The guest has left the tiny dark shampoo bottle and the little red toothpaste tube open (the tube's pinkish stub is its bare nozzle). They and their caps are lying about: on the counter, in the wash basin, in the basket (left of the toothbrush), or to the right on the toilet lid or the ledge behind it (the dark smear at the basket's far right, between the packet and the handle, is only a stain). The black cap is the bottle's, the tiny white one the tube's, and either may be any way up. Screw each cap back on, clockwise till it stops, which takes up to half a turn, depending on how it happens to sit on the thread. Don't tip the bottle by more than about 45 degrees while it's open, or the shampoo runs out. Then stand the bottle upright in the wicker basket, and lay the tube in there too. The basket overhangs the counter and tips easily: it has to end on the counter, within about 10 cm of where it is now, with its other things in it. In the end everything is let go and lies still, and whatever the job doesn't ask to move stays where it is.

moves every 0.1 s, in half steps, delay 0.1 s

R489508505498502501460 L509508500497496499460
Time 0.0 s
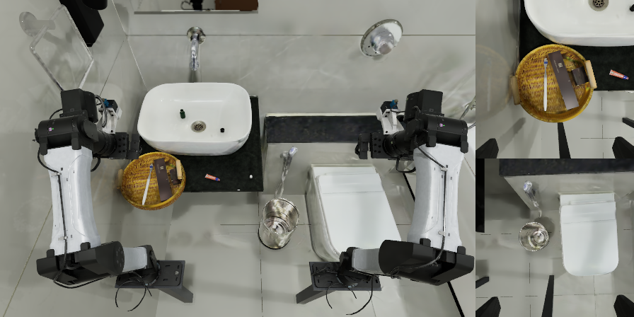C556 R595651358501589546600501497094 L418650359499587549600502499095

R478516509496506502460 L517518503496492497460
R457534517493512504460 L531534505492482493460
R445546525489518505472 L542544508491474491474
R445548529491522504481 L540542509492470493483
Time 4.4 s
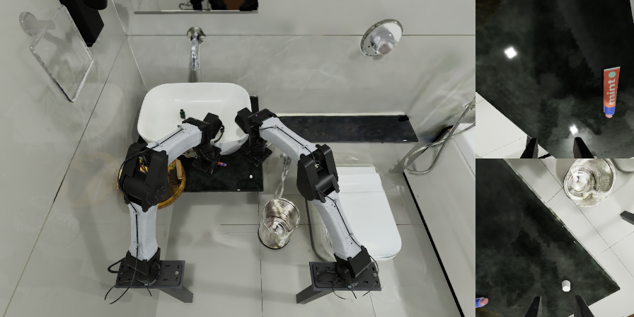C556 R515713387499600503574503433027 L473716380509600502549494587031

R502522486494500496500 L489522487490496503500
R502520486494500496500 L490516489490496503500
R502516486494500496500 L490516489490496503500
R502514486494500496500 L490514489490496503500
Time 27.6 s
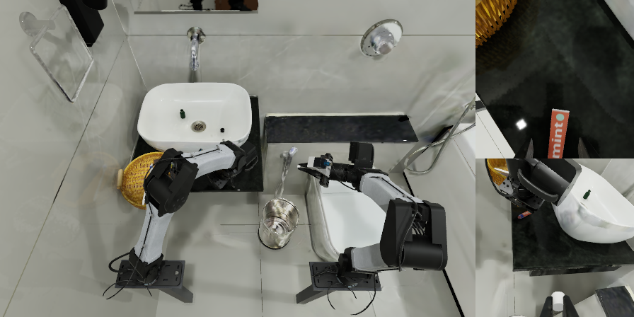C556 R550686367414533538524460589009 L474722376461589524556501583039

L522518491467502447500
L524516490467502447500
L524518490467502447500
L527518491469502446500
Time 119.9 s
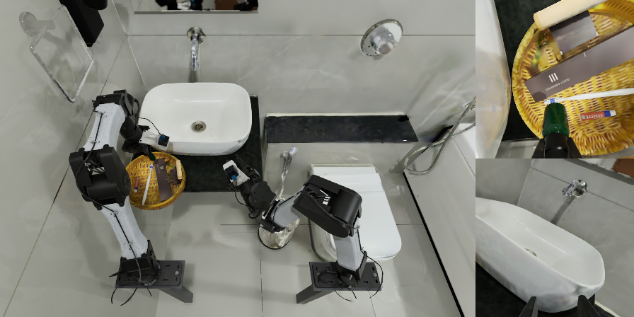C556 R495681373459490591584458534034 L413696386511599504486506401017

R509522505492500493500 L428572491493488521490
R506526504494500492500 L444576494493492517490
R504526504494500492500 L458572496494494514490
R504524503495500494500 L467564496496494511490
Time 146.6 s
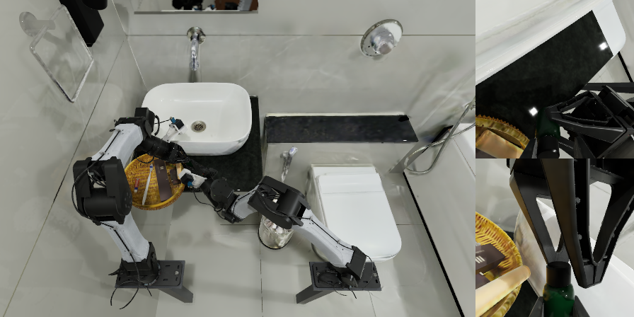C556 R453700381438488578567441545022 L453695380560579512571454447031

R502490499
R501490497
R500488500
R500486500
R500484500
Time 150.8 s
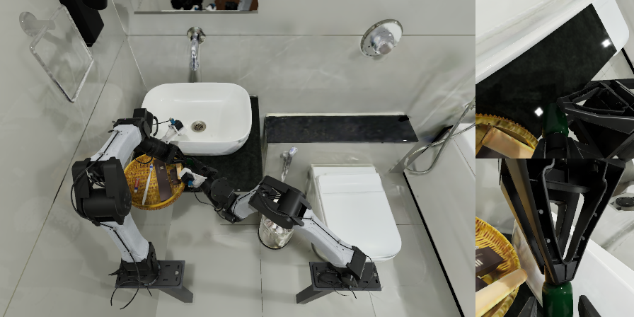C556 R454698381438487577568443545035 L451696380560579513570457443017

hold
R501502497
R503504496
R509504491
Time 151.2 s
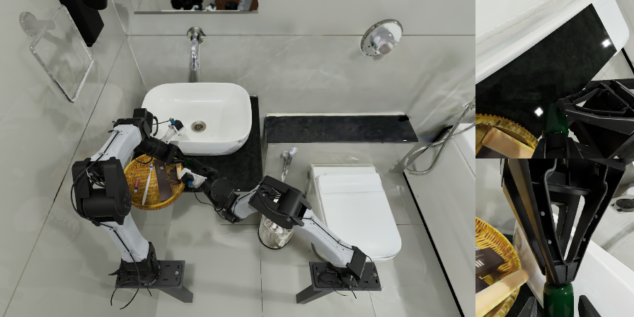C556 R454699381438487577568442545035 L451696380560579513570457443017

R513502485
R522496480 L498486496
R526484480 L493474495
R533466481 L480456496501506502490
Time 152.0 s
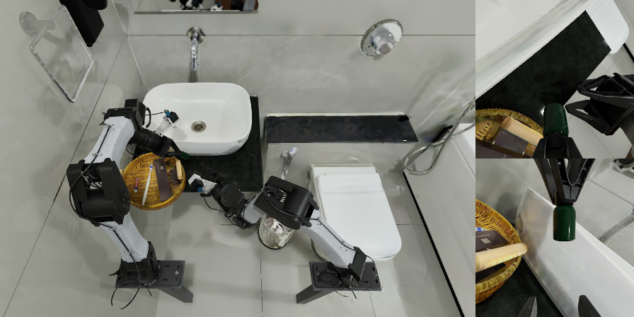C556 R464699375437491577566440546035 L446684381557581515566465434017

R541444489499502503500 L435542494494542537490
R541448489498502501500 L428546498494544538490
R541456489496502500500 L421542499497544539490
R542474486494502496500 L417540499500544540490
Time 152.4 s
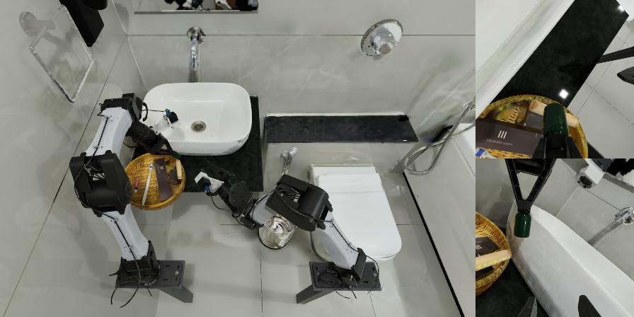C556 R471689372438489578567441545035 L438688383545589506556477421017

R540488487491502495500 L414540498500546540490
R537500489491502495500 L410542498500546540490
R534508492491502495500 L406544499500546540490
R530514497493500495500 L402546499500546540490
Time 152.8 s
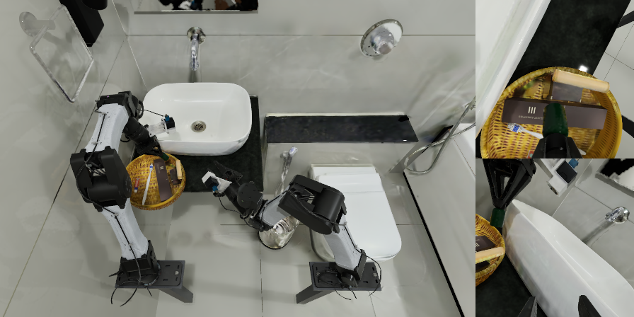C556 R477687369438492578566441546035 L426692383529596503541490409017

R526516498494500496500 L398546501500546540490
R518512500495500498500 L394548506502546539490
R513508500 L390552507502544539490
R507500501 L419546504499532530490
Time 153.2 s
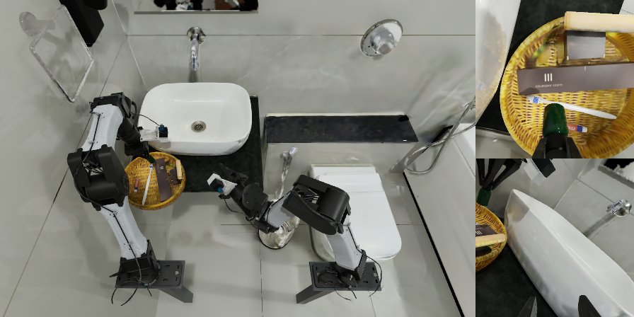C556 R480690368438496578564440548035 L413696384513599503521500402017

R505494502 L436564501496526524490
R504490503 L449574501496520520490
R504490503 L458568501495514516490
R504492503 L466564503496508511490
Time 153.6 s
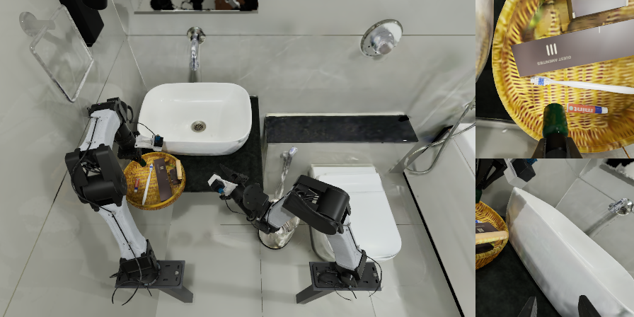C556 R481690368438496578564440548035 L406703383504600502510502400017

R504492503 L474558506497504508490
R502492504 L482564500494502505490
R502494504 L483562497492500506490
L483550497494498505490
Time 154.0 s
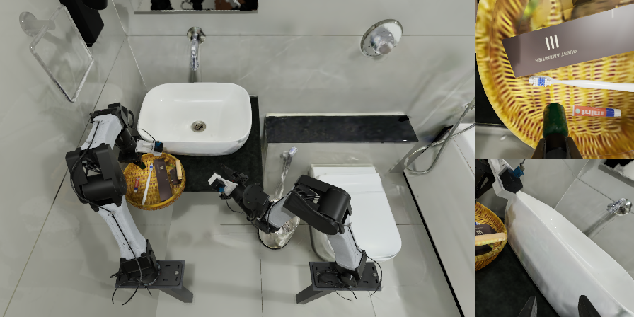C556 R481689368438495578565441548035 L405708385503600504507504400017

L485546496491498504490
L487544495491498504490
L486546494491496504490
L487548491490496503490
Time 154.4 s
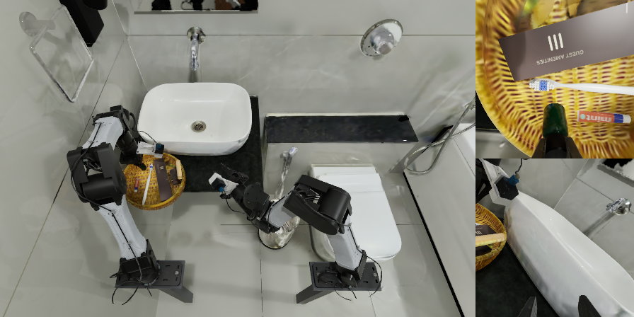C556 R481689368438495578565441548035 L404711385502600505507505400017

L488542490490496503490
L487540491490496503490
L488538490490496503490
L488538488490498503490
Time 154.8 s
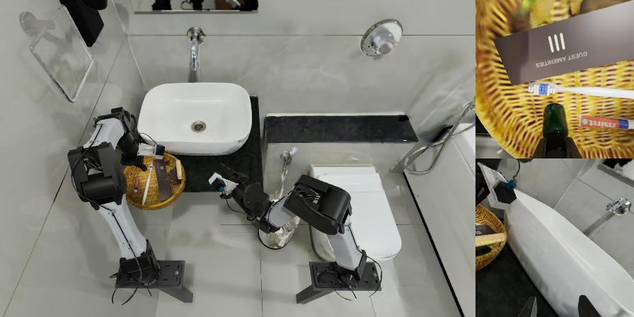C556 R481689368438495578565441548035 L404713386502600505507505400017

L489534487490498503490
L489532487490496503490
L488530488490496503490
L489528487490496503490
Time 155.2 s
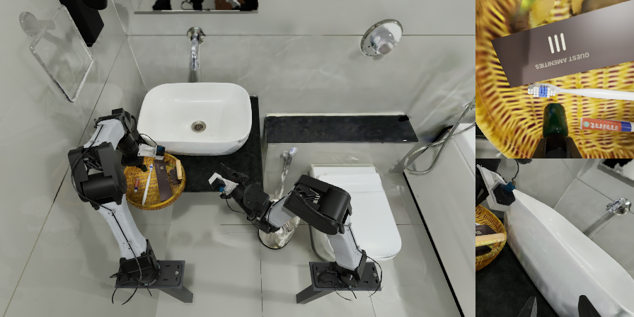C556 R481689368438495578565441548035 L404714386502600506506505400017

L489528487488496504490
L489526487490496503490
L493516490492498502490
L495506494
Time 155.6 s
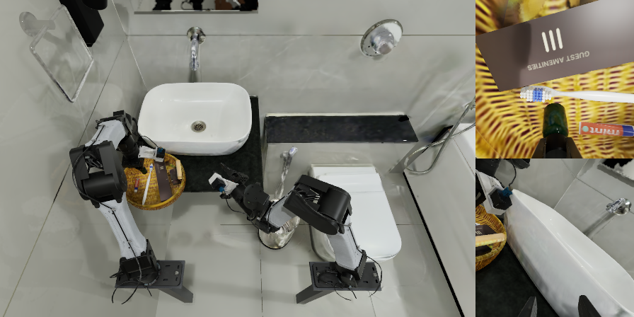C556 R481689368438495578565441548035 L403717385501600503507503400017

L495506494
L497504495496498502514
L498502496496498502506
L498502496496498500517
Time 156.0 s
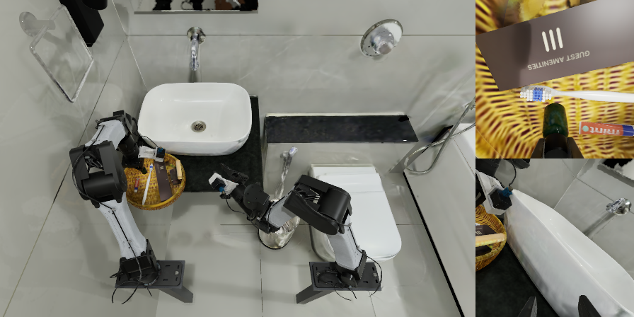C556 R481689368438495578565442548035 L403717385500600502507502400026

L500500496497498499510
L501498497497498499508
L501496497
L502496499
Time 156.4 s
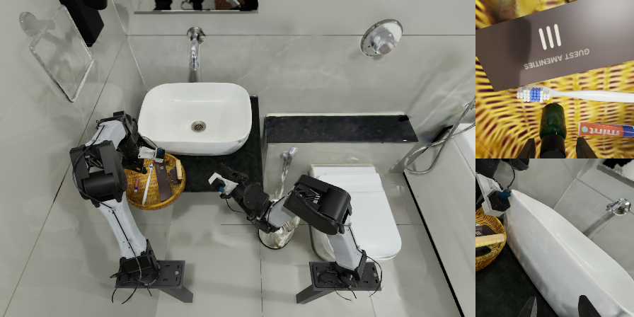C556 R481689368438495578565442548035 L403717384500600501507501400035

L502496499
L501482502
L501468502
L502440504
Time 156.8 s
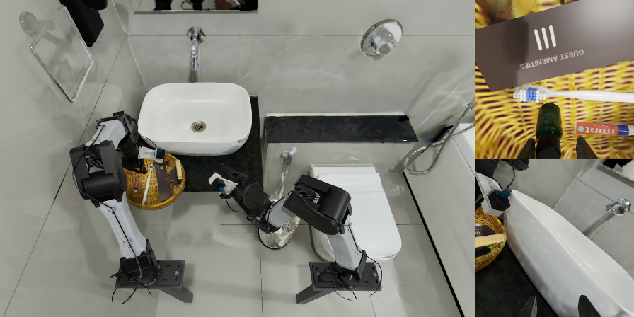C556 R481689368438495578565442548035 L403716384501600500507500400035

L502418499
L504390496
L507374488
L516378470
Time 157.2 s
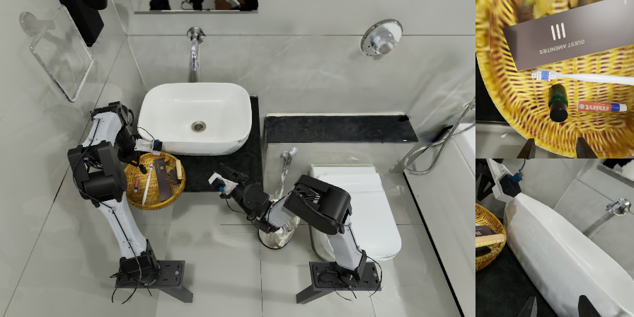C556 R481689368438495578565442548035 L402703387500600502508502400035

L525388452
L525422452
L519446466
L512466483
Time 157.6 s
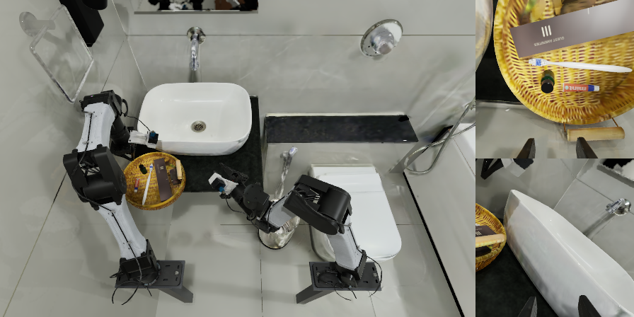C556 R481689368438495578565442548035 L404692381501600498509498400035

L510476493
L508478498507502501500
L506480504507502501500
L502488504
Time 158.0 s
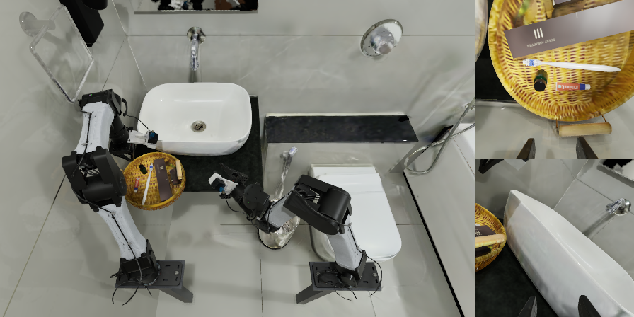C556 R481689368438495578565442548035 L405689380501600500509500400035

L500498504
L500504504
L499504503
L499504503
L499504503
L501504502
L501504502
L501504502
L501504502
L501504502
L501504502
L501504502
L501504502
L500504500
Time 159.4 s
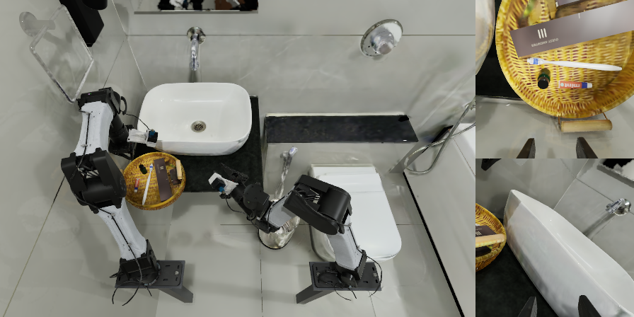C556 R481689368438495578565442548036 L405689381501600501509501400035

L500504500
L500504500
hold
L502504499
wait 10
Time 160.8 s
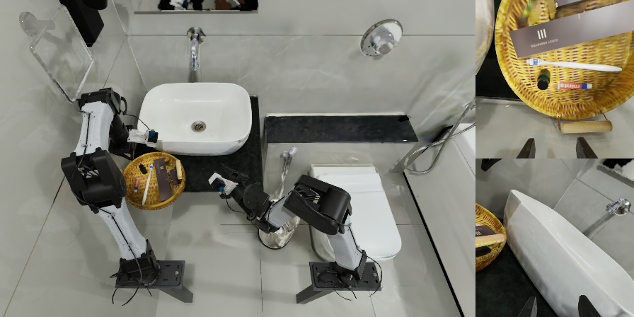C556 R481689368438495578565442548035 L405689381501600501509501400035

done
